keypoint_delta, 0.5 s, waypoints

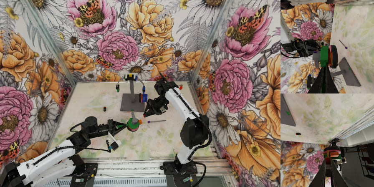R 33 664 389, -65 72 -25, 36 0 -93, 13. L -96 666 315, 92 22 33, -22 97 -4, 7. Camera 887, 0 77 64, 100 0 0

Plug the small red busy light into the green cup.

R495493462463448490452450514 L500499500502495500499509500
